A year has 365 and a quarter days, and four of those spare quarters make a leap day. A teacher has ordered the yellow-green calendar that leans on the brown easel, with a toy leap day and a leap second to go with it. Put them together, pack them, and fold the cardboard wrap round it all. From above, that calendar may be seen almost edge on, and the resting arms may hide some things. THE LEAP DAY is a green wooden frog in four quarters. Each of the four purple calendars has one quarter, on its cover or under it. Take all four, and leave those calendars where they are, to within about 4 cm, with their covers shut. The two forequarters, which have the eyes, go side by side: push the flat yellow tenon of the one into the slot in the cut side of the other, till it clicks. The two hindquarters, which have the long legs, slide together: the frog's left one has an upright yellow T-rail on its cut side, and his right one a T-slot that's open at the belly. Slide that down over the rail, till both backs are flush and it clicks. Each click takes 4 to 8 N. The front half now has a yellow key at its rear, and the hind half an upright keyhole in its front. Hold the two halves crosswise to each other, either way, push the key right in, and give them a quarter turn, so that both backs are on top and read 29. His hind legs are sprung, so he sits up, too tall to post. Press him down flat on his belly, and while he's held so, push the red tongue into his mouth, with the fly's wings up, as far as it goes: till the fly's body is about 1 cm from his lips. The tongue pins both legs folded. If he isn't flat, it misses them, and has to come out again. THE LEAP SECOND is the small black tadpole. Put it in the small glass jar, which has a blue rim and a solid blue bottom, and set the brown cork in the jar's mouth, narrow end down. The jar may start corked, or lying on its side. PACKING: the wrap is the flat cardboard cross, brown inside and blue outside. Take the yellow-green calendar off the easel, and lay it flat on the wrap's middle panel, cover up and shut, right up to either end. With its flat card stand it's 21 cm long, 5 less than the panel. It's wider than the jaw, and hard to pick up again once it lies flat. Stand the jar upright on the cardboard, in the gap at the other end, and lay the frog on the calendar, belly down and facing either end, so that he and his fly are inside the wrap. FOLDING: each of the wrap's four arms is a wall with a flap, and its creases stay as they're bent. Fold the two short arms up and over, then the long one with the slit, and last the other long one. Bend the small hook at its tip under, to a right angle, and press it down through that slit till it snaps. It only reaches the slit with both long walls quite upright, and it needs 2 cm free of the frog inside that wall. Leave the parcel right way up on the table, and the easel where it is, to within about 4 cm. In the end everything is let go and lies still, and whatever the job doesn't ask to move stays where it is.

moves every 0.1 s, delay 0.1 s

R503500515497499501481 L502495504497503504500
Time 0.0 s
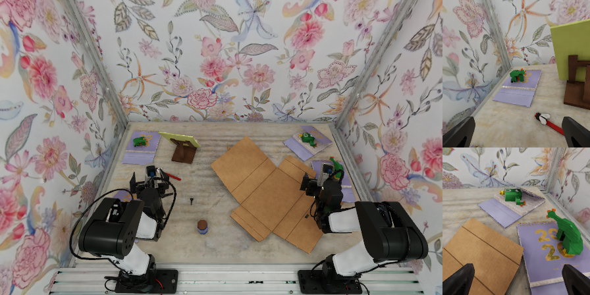C551 R600700376522530593598494479093 L426687371463506593591524535093

R506499529494498502481 L504490508495507507500
R508498540492497503490 L506486511493509510500
R507501543491496504481 L508488512491511511493
R505509541488495504481 L510496512487512512493
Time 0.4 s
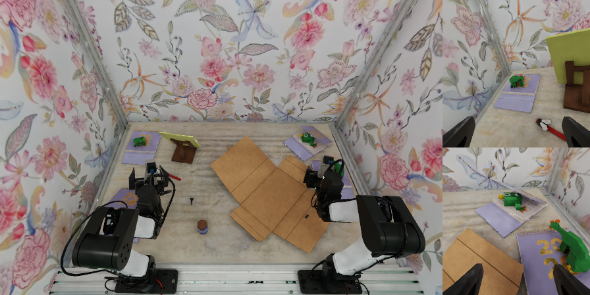C551 R603698386521533592598495479069 L427682373467504594591530530091

R503514536488495504491 L510502510486512512500
R503516535488495504484 L511502510485513512500
R504517536488495503484 L512502510485513513500
R504516535489495503492 L511500509486512512500
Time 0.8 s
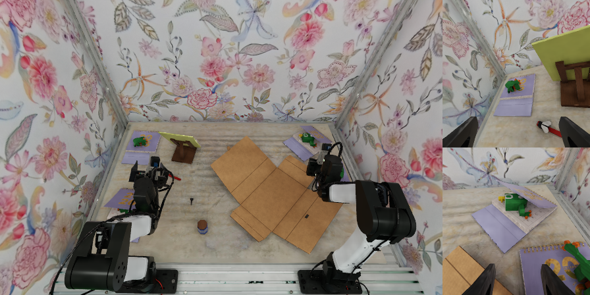C551 R605701399517543589599497483044 L429679376476510597589542518086

R504518535490495503500 L511499509487513512493
R504521535490495503500 L511499508486513512493
R504521533491495503500 L510498507487512511500
R505519534493496503500 L512495508487513512500
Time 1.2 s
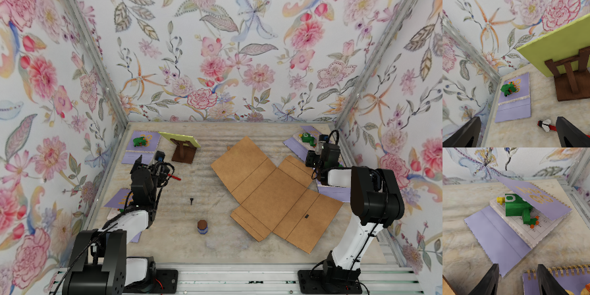C551 R606706411512551585599499487040 L432677380485518597585553503080

R507515536496497502500 L512495508486514513500
R506510528 L509497506488512511500
R503506515 L510498506486513512493
R501503504 L511501506484514513493
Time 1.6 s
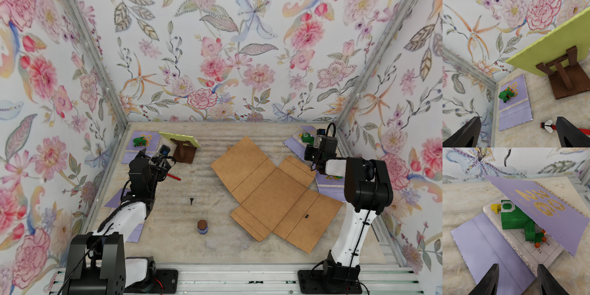C551 R608711421510555583599500488040 L435674383493527596577562488078

R501499503 L513498509483516514493
R501498504 L513501510482517515500
R501498504 L515505508480518515494
R502498504 L517505506480519516500
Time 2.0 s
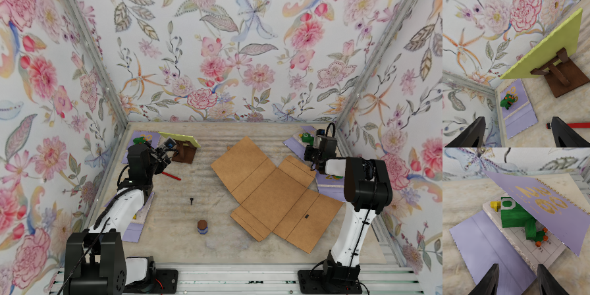C551 R608712421509556582599500489040 L438670388502538593565570470069

R501498504 L520502504480520516495
R502497504 L523501503481521516500
R502498504 L522502502480520516495
R502498504 L519503501480520516500
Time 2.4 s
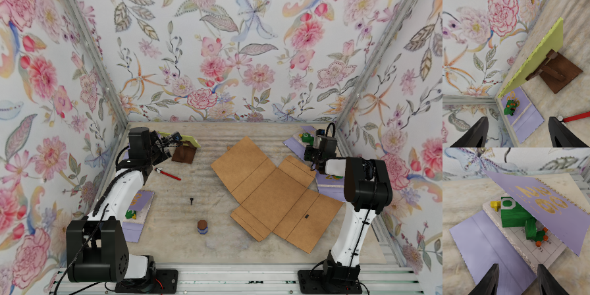C551 R608712421509556582599500489040 L442667392508550586549573453064

R502497504 L515503500480518516500
R502497504 L512502499480517517500
R502497504 L512502498480517517500
R502497504 L510502498479516518500
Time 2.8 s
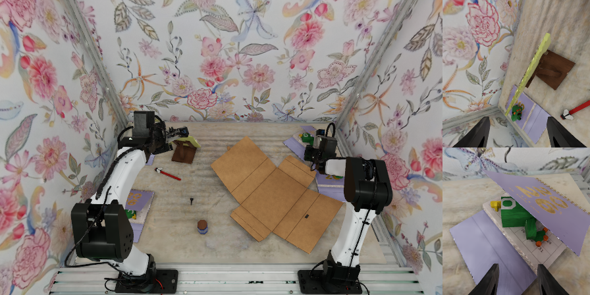C551 R608712421509556582599500489040 L448663397513564575525572435060

R502497504 L509503496479516518500
R501498504 L508504495478516518500
R501500503 L508505493478516517500
R500502501 L507505492478516517500
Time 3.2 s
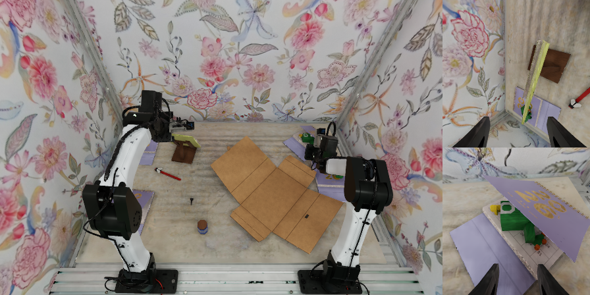C551 R608710422509555583599500489040 L451658402512575564502565424060

R500502500 L504514490481511513500
L501521488485507508500
L498526486487504505500
L498521491491502503500
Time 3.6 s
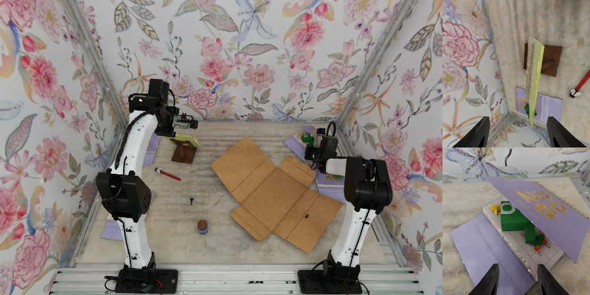C551 R608711422508555583599500490040 L454658404509583555487556418060

L499520496492501502500
L499521498493501502500
L500521499493501501500
L500517499494500501500
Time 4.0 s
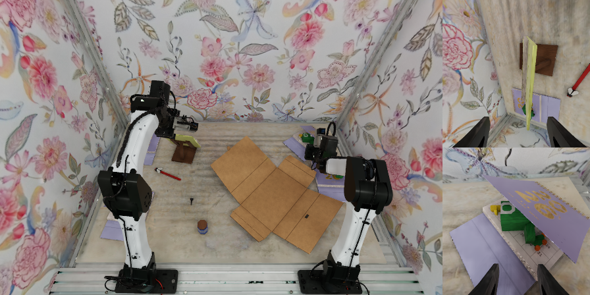C551 R608711422508555583599500490040 L453662404509585552484553417060

L500514498495500501500
L500511497496500501500
L500509496496500500500
L500509496496500500500
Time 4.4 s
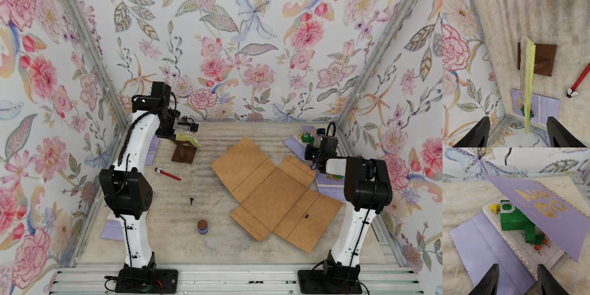C551 R608711422508555583599500490040 L453664405508586551484552416060

L500509496496500500500
L500509496496500500500
L500509496496500500500
L500509496496500500500
L501509496496500500500
L501508496496500500500
L500507496497500500500
L500505496
L500503497
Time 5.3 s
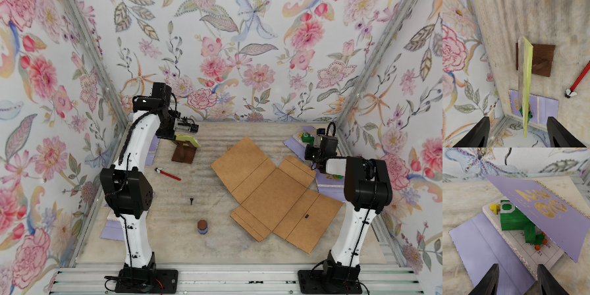C551 R608711422508555583599500490040 L453665404508587549484550415060

L500500498
L501499498
L501499498
L500499498
L500499498
L500499498
L501499498
L501499498
L500499498
L500499498
L501499498
L501499498
R503502507 L501513502498500500500
R505504513 L501523505497500500500
R506505514 L501528507497500500500
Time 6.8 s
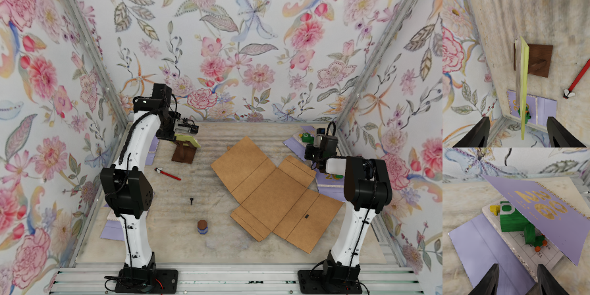C551 R609711424508555583599500490040 L453667404508587548484549414060

R507506513 L501525513
R506506511 L502518516502500500500
R505505512499500501500 L502512517504500500500
R504504508 L502508514504500500500
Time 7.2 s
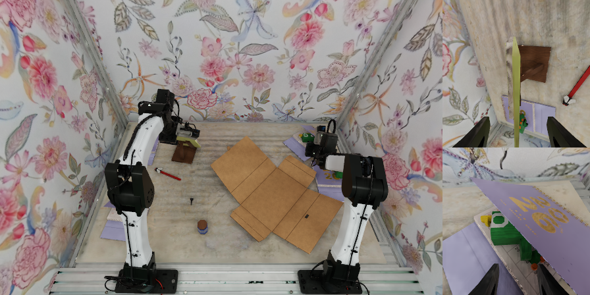C551 R611712429509555583599500489040 L453676406508589545484546413060

R503504507 L501504510
R503504506 L501502507
R503504507 L501501504
R503505506 L500501503
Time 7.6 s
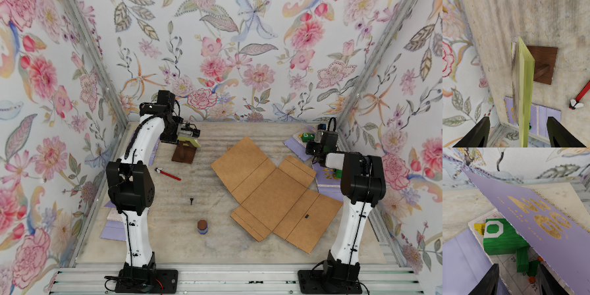C551 R612713432509555583599501489040 L453677409508588548484548414060

R503505506 L500502502
R502505506 L500502502
R501503503 L500502502
R500502501 L500502502
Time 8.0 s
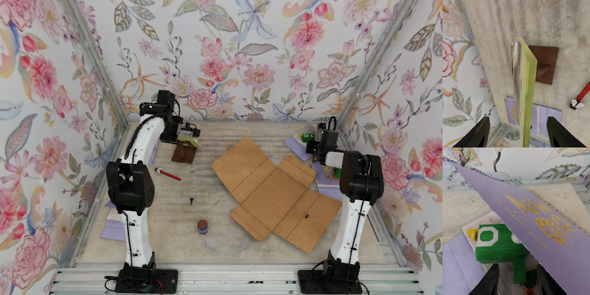C551 R613714434509555583599501489040 L453677409508587548484549414060

L500502502
L500502501
L500502501
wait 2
R500501500500500500460 L500501501500500500460
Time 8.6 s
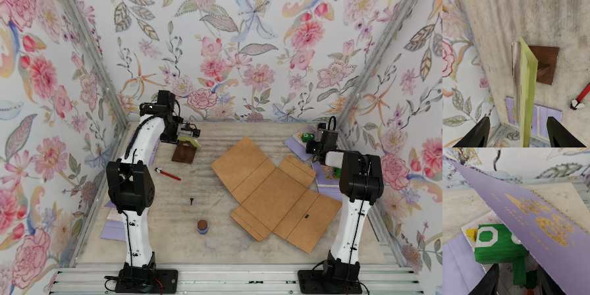C551 R613714434508556583599501489040 L453677409508587548484549414060

R500500500500500500460 L500501501500500500460
R500500500500500500485 L500501501500500500460
R501501499500501500489 L501501501500500500479
R501501499500501500489 L501501501500500500493
